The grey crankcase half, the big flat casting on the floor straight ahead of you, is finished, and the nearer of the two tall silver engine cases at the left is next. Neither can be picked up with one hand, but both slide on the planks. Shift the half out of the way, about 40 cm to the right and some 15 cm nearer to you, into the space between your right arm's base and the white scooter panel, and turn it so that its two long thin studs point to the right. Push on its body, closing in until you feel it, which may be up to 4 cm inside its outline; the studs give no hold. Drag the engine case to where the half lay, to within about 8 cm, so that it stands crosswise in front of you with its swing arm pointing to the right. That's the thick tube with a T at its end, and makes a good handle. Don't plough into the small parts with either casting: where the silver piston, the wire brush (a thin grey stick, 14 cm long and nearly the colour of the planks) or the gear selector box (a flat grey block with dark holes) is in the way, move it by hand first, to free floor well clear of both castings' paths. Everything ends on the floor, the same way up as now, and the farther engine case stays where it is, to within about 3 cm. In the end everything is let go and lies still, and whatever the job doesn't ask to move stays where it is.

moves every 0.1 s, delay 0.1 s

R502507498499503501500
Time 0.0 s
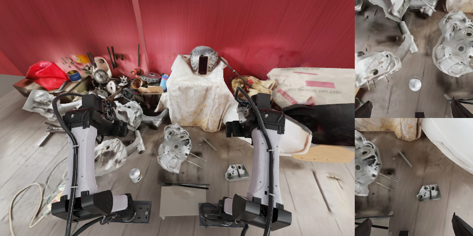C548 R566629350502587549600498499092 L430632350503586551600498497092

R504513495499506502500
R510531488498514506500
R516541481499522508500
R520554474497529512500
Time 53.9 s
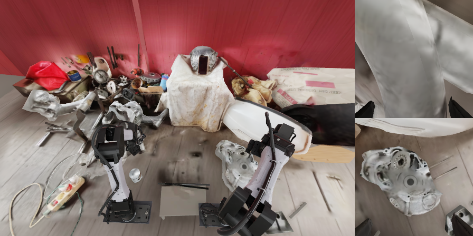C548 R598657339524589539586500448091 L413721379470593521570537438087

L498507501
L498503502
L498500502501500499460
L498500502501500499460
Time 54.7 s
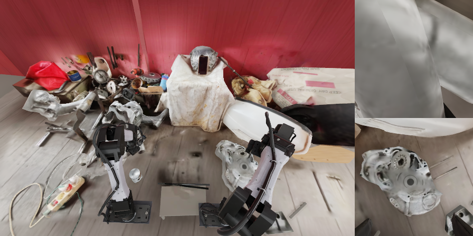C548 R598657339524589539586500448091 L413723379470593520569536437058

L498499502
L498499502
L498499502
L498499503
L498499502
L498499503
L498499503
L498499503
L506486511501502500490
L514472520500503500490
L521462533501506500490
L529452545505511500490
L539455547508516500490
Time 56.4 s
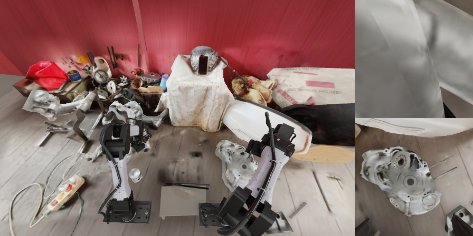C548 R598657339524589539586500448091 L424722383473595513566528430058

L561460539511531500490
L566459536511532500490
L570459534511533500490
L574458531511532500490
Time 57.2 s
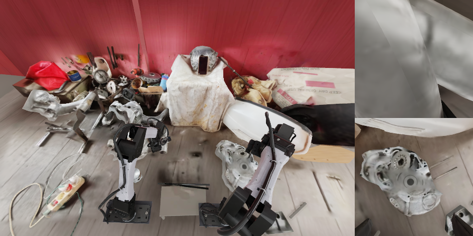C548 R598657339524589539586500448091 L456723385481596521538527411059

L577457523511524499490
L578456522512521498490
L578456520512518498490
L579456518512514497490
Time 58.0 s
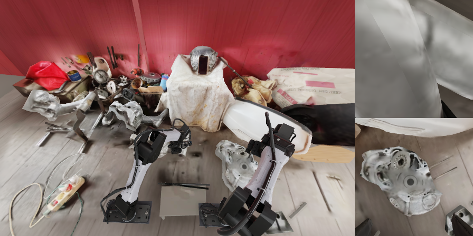C548 R598657339524589539586500448091 L491723382483596523520526406059

L576456512513505494490
L573455512513505494490
L571455510513505493490
L566456510513505493490
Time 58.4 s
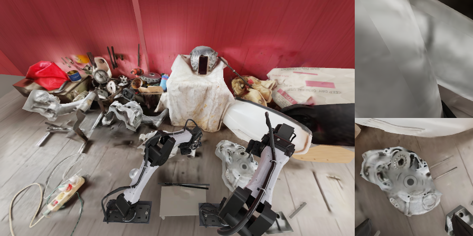C548 R598657339524589539586500448091 L504723381482596523519526405059

L561456509512504493490
L552463507512504492490
L545470503512505492490
L537470504512505492490
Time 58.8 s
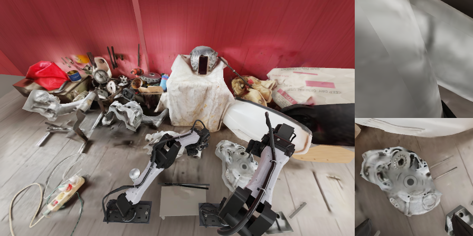C548 R598657339524589539586500448091 L515723380480595524517527405059

L534469505511504492490
L534469505511504492490
L534469505511504492490
L534469505511504492490
L534469505511504492490
L534469505511504492490
L534469505511504492490
L517485503506502496528
L500500500500500500528
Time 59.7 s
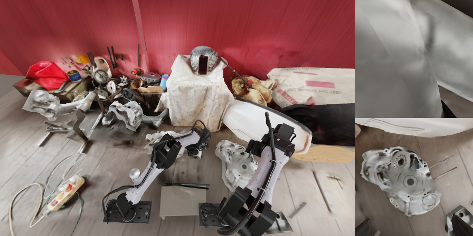C548 R598657339524589539586500448091 L516723380481595524517527405061

L500500499500500500523
L496499499
L500493497500498499500
L501487495500496498500
L506468491502490495500
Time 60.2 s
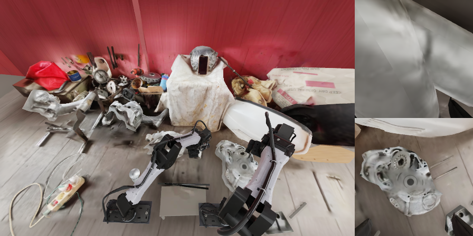C548 R598657339524589539586500448091 L517723380482595525517528406086

L511449488504485491500
L517425483508479485500
L523405480512475480500
L515401470513473478506
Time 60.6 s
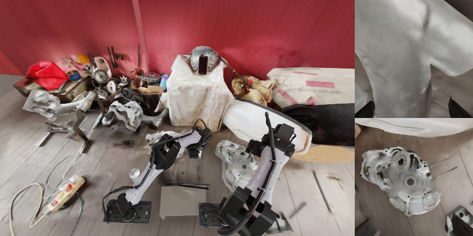C548 R598657339524589539586500448091 L516714375480595523530528409086

L501412460512471479506
L483426452509469481500
L474434450508468481500
L463438455508467480500
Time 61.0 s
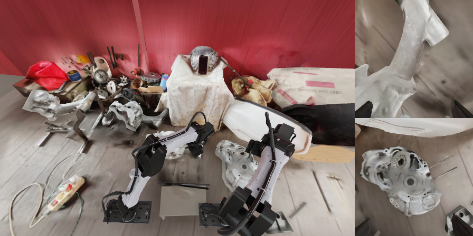C548 R598657339524589539586500448091 L515688363491595531558530424091

L456440460509467480500
L446446468509468481500
L438451474508469482500
L431458482507471483500
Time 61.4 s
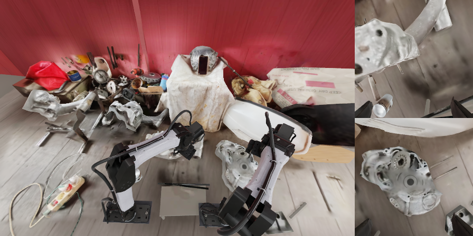C548 R598657339524589539586500448091 L501670349498593537582523447091

L426462488507472484500
L427466490506474485500
L429470490506475486500
L440476491505479487500
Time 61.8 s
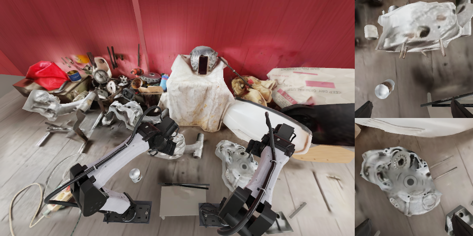C548 R598657339524589539586500448091 L477658346500590544596512476091

L450481490504483489500
L466488491502489491500
L477493491501493494500
L489497492500498496500
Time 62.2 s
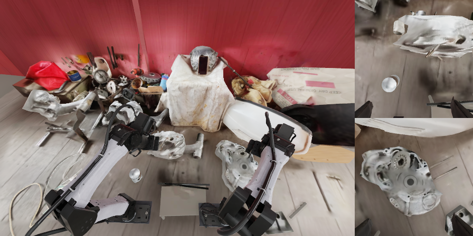C548 R598657339524589539586500448091 L461651345500587550600502495091

L495500493
L498501494
L498500494
L497500494
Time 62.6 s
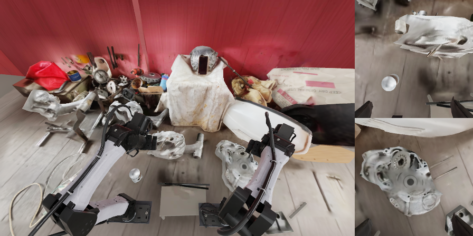C548 R598657339524589539586500448091 L460651344502587549600499498091

L497500494
L497500494
L497500495
L497500494
L497500494
L497500494
L497500494
L497499495
L497499496
L498500497
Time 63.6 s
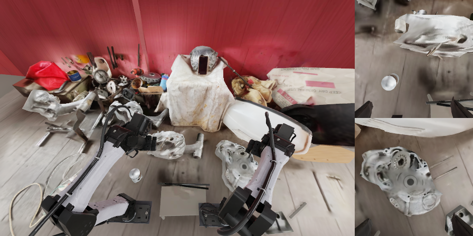C548 R598657339524589539586500448091 L459651344502587549600499497091

L498501498
L499500498
L499500498
hold
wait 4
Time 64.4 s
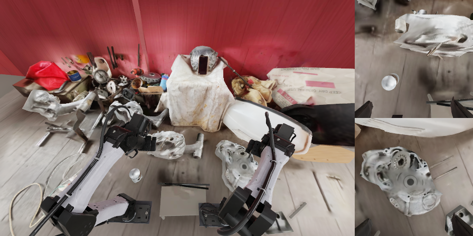C548 R598657339524589539586500448091 L459651343502587550600499497091

hold
hold
hold
hold
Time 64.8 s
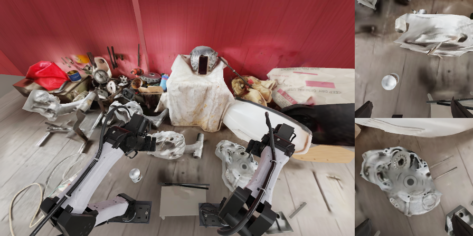C548 R598657339524589539586500448091 L459651343502587550600499497091

hold
hold
hold
hold
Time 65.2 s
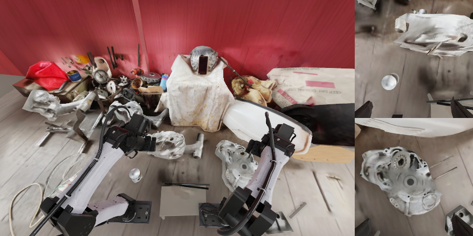C548 R598657339524589539586500448091 L459651343502587550600499497091

hold
hold
hold
hold
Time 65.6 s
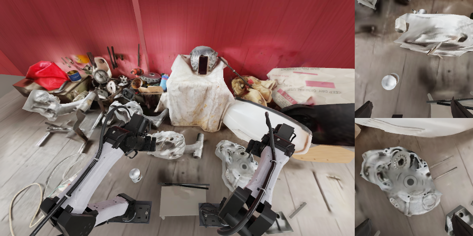C548 R598657339524589539586500448091 L459651343502587550600499497091

hold
hold
hold
hold
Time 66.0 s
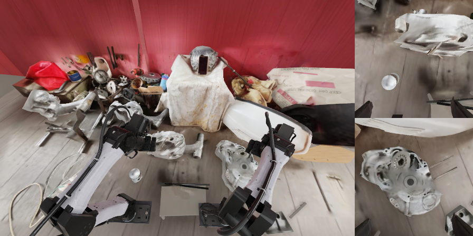C548 R598657339524589539586500448091 L459651343502587550600499497091

done
